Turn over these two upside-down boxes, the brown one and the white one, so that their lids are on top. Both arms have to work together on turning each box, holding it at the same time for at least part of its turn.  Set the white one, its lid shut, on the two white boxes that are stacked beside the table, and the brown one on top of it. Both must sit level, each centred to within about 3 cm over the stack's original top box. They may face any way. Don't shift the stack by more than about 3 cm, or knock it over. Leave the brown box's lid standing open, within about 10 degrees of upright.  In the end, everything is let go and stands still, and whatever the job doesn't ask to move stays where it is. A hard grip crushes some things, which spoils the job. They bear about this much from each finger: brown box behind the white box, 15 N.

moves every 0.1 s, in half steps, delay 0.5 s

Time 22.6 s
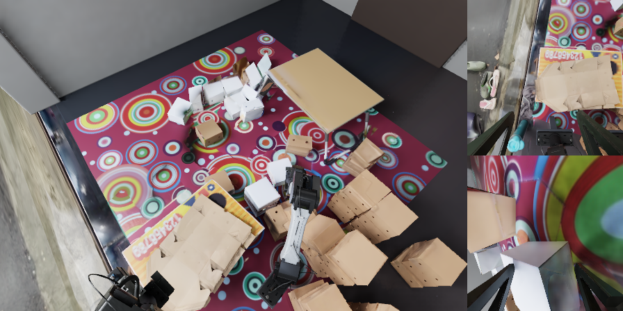C560 R579804396516574565498566425090 L437691253465588531568502573092

R492522482493500502500
R497522483492500503500
R501522484492500506500
R511520488490500513500
R517518488488500519500
R524518489488498527500
R532518489488500533500
R539520488488502536500
R541524486487504537500
R538532483487504537500
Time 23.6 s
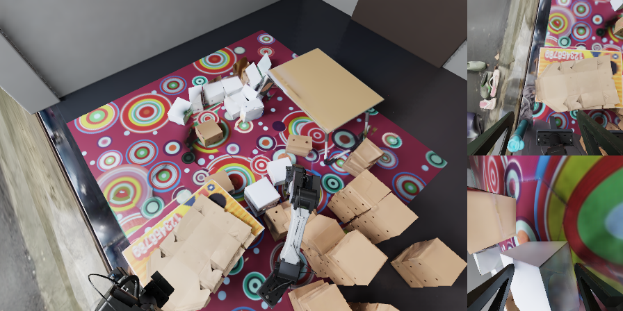C560 R580803398515575564498565424091 L437691253465588531568502573092

R531538482487504540500
R519538480486502541500
R509538479486502544500
R505522491491500541500
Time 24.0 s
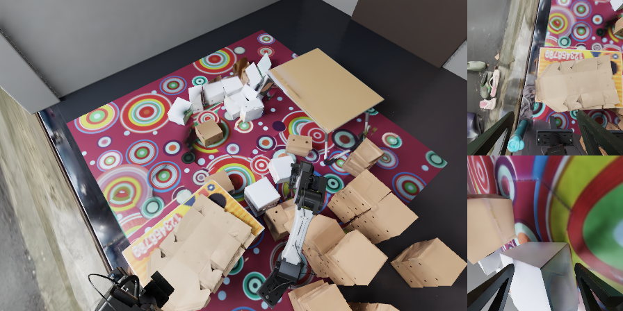C560 R584803400503579561490561421091 L437691253465588531568502573092

R509510503497500535500
R516508504499502527500
R523508505501502520500
R537504510502502510500
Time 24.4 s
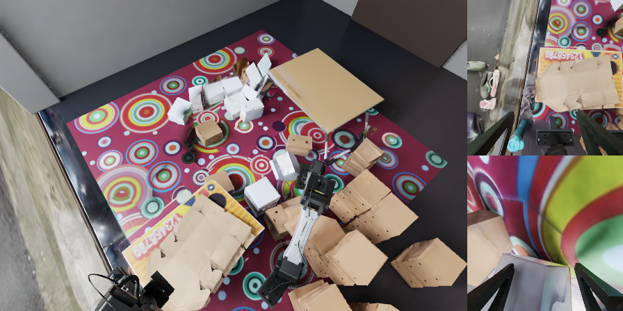C560 R592807399490584554479551417091 L437691253465588531568502573092

R548502513
R551476513505502494500
R557450510507502487500
R551414507508502480500
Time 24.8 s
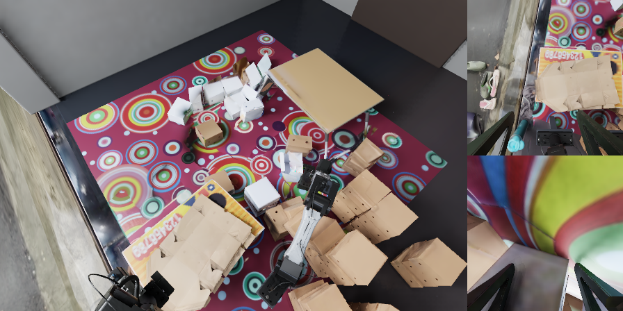C560 R593808398475583550471542414090 L437691253465588531568502573092

R547376511512504473500
R541344514514504477500
R539348529518504481500
R536334534521502487500
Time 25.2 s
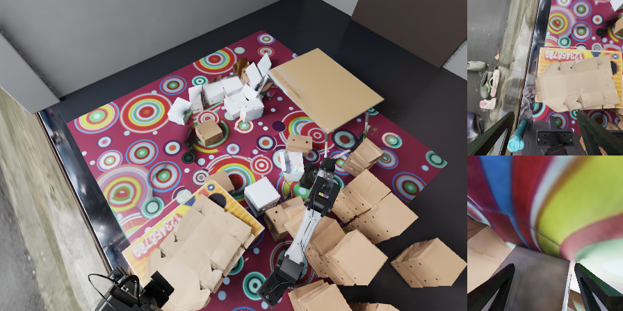C560 R596808400471582549469540414090 L437691253465588531568502573092

R528336523517502491500
R523328519515502495500
R526348528520502494500
R529334536524502492500
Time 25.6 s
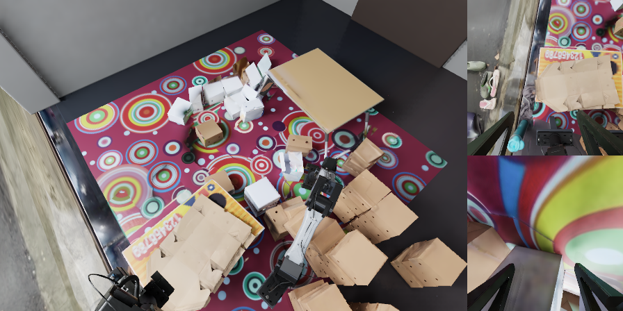C560 R598803397477586546472539412090 L437691253465588531568502573092

R526356536524502492500
R526336536525502491500
R526348536525502491500
R528362535525502491500
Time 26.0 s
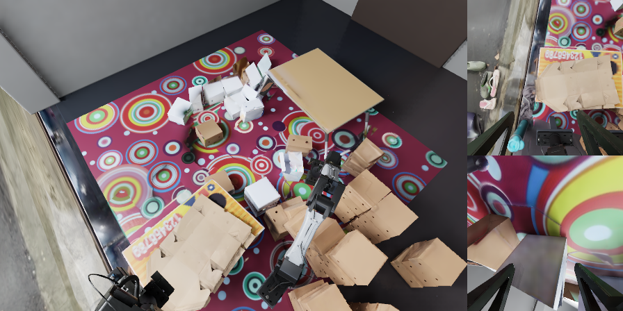C560 R598791396478587544472538412090 L437691253465588531568502573092

R524380533528490482500
R515394525528478477500
R512400522529468472500
R508400518529462469500
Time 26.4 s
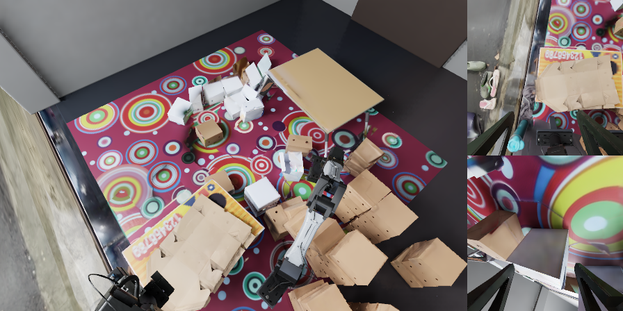C560 R599783397478587544472537411090 L437691253465588531568502573092

R503406517527458468500
R499410516529456467500
R495412517529456467500
R492412517529456467500
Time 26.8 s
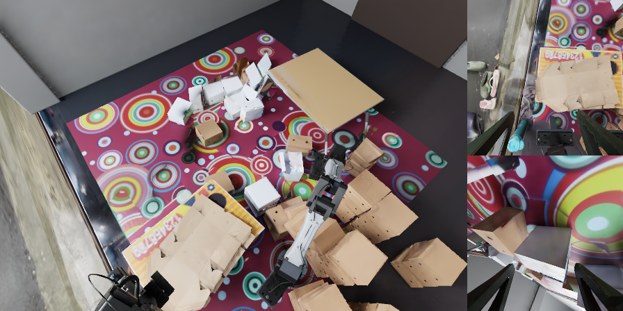C560 R599779398479587545480541411090 L437691253465588531568502573092

R489410520529456467500
R488410519529454467500
R489412520529454467500
R491414519529454467500
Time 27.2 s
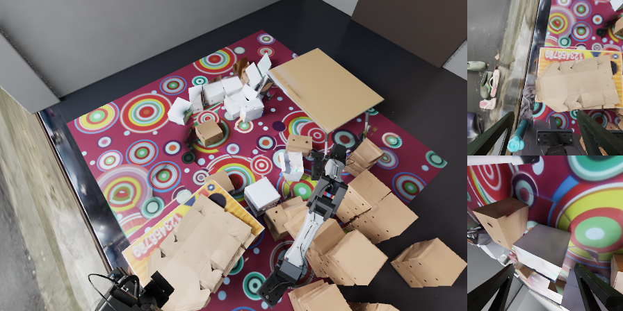C560 R599777397480587546502547412090 L437691253465588531568502573092

R491416519527454468500
R488416519527454468500
R488416519529454467500
R488416519529454467500
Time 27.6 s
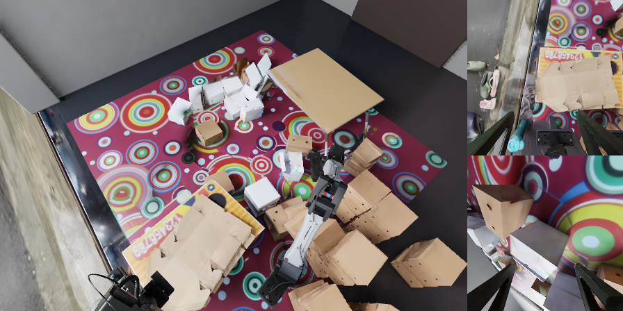C560 R597777396480587546527550418090 L437691253465588531568502573092

R488418519527454468500
R489420520527456468500
R489422520529456467500
R491422519530454468500
